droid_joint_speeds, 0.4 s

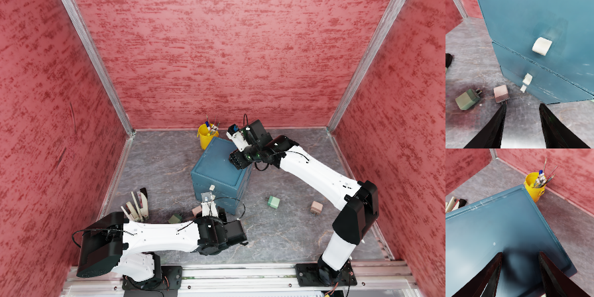R joints 40 100 95 -44 -1 0, 365 -3 235, 50 41 -76, 64 -77 1, 54. L joints -76 79 46 -42 -54 -79, 193 96 127, 82 6 -57, 14 -99 9, 49. Camera -141 57 880, 65 -1 -76, -2 -100 0

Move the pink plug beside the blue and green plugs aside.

[0.00, -0.01, -0.01, 0.01, 0.01, 0.00, 0.39, 0.11, 0.49, 0.12, -0.12, 0.13, -0.64, 0.32]
